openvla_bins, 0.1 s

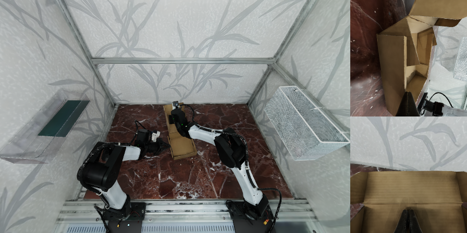R -5 -25 897, -21 -45 87, 98 -16 15, 0. L -40 184 806, 83 8 55, 46 -65 -60, 0. Camera 798, 0 -64 -77

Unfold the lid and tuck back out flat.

128 133 135 120 130 126 0 128 128 128 128 128 128 0
